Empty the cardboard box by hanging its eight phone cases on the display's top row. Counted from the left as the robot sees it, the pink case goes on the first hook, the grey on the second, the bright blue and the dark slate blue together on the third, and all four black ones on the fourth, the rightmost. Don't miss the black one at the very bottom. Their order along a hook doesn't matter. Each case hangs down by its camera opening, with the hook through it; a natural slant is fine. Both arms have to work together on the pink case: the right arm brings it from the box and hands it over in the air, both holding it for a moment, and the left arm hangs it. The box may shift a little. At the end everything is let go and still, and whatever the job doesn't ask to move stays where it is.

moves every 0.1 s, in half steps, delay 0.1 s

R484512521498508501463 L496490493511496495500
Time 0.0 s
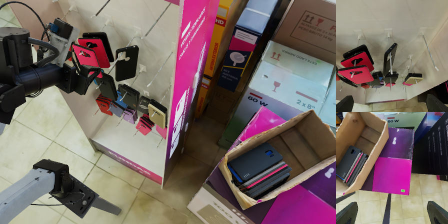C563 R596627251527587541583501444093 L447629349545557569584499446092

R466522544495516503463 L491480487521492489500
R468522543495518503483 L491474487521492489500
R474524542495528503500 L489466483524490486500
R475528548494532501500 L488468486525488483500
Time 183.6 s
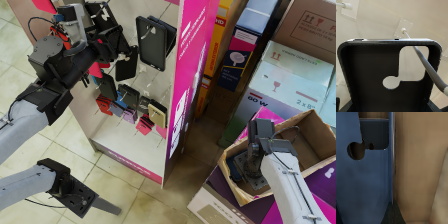C563 R560697290509600500543496410002 L463622372549504587581462456074

R503504496 L500496500
R503504496 L500496500
R503504496
R504504498
R504504498
R503504501
R503504501
R503504501
R503504501
R503504501
R503504501
R503504501
R503504501
R503504501
R505488502 L500498500500500500514
R506472504 L500498500500500500512
R513452503 L500498500500500500508
R520436504
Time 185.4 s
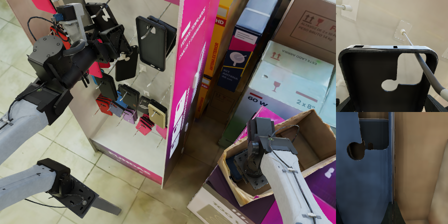C563 R560696290509600498543494410002 L463621372549504587581462456086

R532420506511500499500
R540402518519500497500
R541384520523500493500 L494504487
R535364525529498490500 L486506476
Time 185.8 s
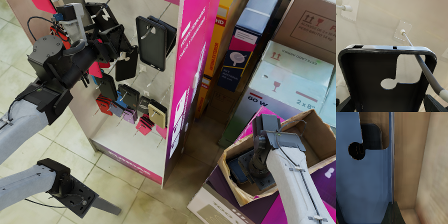C563 R562691287508599492542489410002 L463621372549504587581462456086

R529370526530498489500 L483508471
R528368524531496487500 L479518463
R526368516531494487500 L477540458493500504500
R523374515533494486500 L478550462491500504500
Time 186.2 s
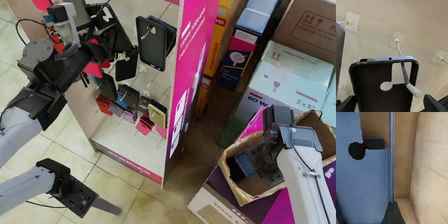C563 R564678289512599498544493410002 L460616367549499587581463454086

R518376513541486488500 L472548449491502504500
R513378507546476488500 L465550439491502504500
R510398502538478492500 L469546451493502504500
R502412495537474493500 L488538445497514504506
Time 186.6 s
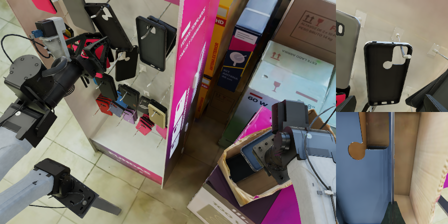C563 R565664292516598514550504413002 L455617358548499588581463455086

R496428493536470495500 L504544436496524506506
R488432490540464495500 L527548437496538509500
R480426492543460496500 L544536445502546508500
R474432493544460498500 L555536454501550511500
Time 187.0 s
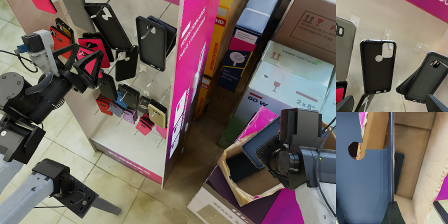C563 R564657293515593533562517423002 L454616348557495582576464446091

R468440498544458498500 L559536453504552512500
R462450496541458497500 L561530452505554511500
R458452496541456497500 L561534452505554511500
R456450497541456497500 L560540454504554512500
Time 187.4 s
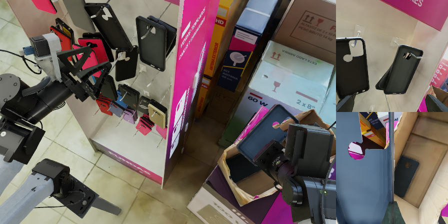C563 R561652295509584554575530441002 L462613341575491566561470427091

R453450496544456498500 L560540454504554512500
R452450497544454498500 L561542452502554513500
R448450495543454496500 L560540450503554514500
R449448496543454496500 L558534446506554513500
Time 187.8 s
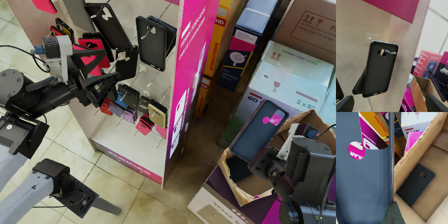C563 R555649297499571570585538463002 L470613335588490546542476413091

R448448495543454496500 L555522445509554509500
R446448496546454497500 L553516444511554508500
R447450493546454497500 L552512443509552509500
R446450491545452495500 L549502442513552507500
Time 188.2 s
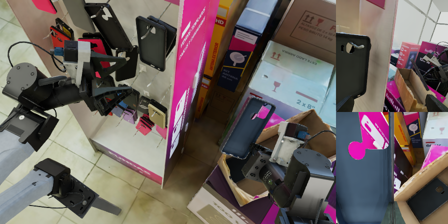C563 R549646300485556581590542489002 L479615329597492521519480404091

R445448489545452495500 L546494441516552505500
R447448488545454495500 L545496442516552505500
R451448487545454495500 L543498443514552506500
R452448484545454495500 L543498443515552504500
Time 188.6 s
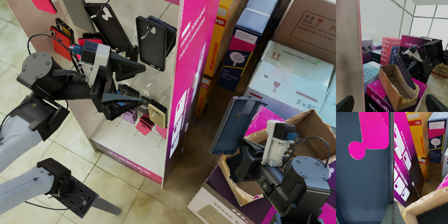C563 R541643302468539586590540516002 L488613322600494495494486401091

R452450484545454495500 L541498444517550503500
R452458484542454495500 L538498443515550504500
R453468486538454496500 L537496444517550503500
R455472487538456495500 L542502441515550504500
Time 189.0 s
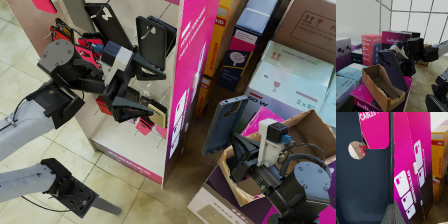C563 R534637303451520585585531542002 L496612314595497470470492405091

R456474484536458495500 L543506443514546502500
R468478480527468496500 L529508456512532501500
R470480479525468496500 L525510465509520500500
R470476481527470496500 L523510470506514499500
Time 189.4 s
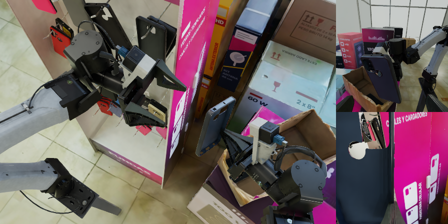C563 R529634305437507577577521561002 L503611307587500451451495413091

R471478483525470496500 L526512476504510500500
R479482481518478496500 L520514486
R481478480516480496500 L518512491
R484472481521482496500 L519512493
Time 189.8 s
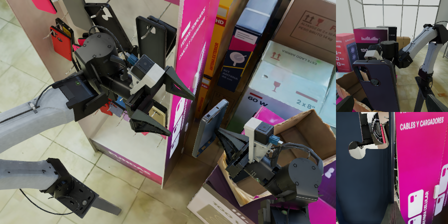C563 R526634305429501570570515570002 L507611302584501446446498416091

R486470485521482496500 L520514495
R484472486519482497500 L521514496
R484470486519482497500 L519514497
R484466486521484496500 L521512496
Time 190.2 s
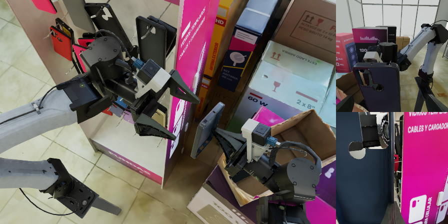C563 R524634305425497566565509575002 L509612300584501445445497416091

R486464485517486498500 L515510499
R488464486513490498500 L510508502
R491462487511492499500 L506506504
R494462487513492498500 L505506502
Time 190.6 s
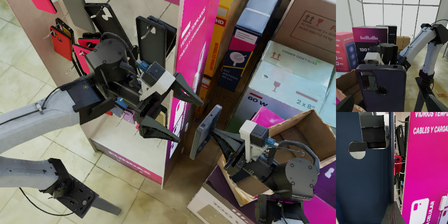C563 R523634305422496563562507578002 L511613300584501446446497416091

R494462487513494498500 L505506502
R495462489513494498500 L504506503
R495460489513494498500 L504506503
R495460489513494498500 L504506503
R495460489513494498500 L504506503
R495460489513494498500 L504506503
R495460489513496498500 L504506503
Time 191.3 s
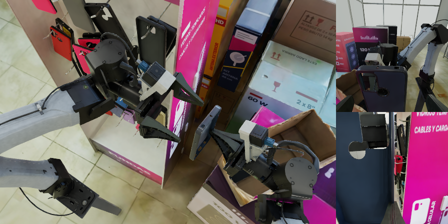C563 R523635305421496562561507579002 L511613300584501446446497416091

R497462490511496499500 L503506501
R497468490510498497500 L503504501
R497470490508498498500
R498470492508498498500
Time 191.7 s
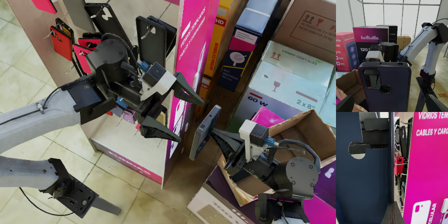C563 R522633304421495561560506579002 L511613300584501446446497416091

R498472492508498498500
R498472492508498498500
R500474491508500498500
R500474491508500498500
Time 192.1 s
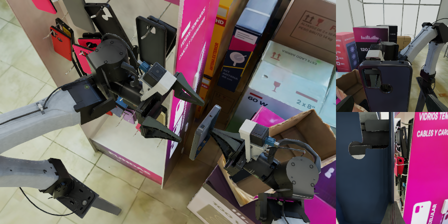C563 R522633304420495560560506580002 L511614300584502446446498416091

R500474491508500498500
R500474491508500498500
R500474491508500498500
R500474491508500498500
R500476491508500498500
R499480494506500499500
R499490498
R500496500
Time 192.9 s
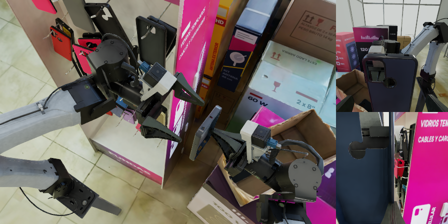C563 R522630303420494560560503580002 L511614300584502446446498416091

R500496500
R500496500
R500496500
R500496500
R500496500
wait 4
L509508496499506498500
L517514489499510498500
L521524485496514502500
L521526483493516504500
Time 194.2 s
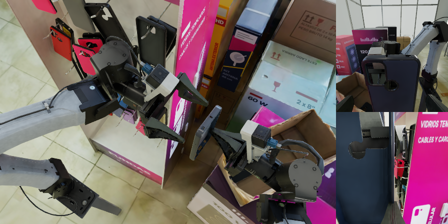C563 R522630303420493560560503580002 L514614300583500445445501417091

L519520479493512504500
L518520478492510506500
L515518477495506507500
L517518480496504506500
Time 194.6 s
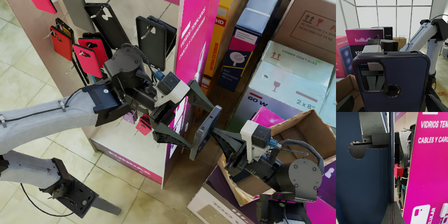C563 R522630303420493560560503580002 L518617297580499440440501420091

L513512489496502504500
L508508498
L504504503
hold
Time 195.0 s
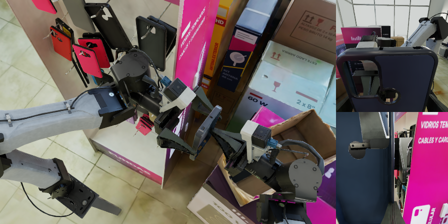C563 R522630303420493560560503580002 L520619294579500438438499421091

hold
hold
L500502500497498504469
L500502500497498504469
L500502500499500503486
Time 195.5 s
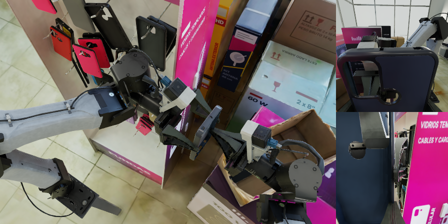C563 R522630303420493560560503580002 L520619294579500439439499421075

L500502500499500503486
L500502500499500503486
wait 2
R500500500500500500517
R500500500500500500517
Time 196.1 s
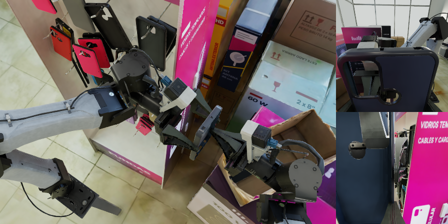C563 R522630303420493560560503580006 L520619295579500439439499421075

R500500500500500500510
hold
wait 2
R513504491
R524504481
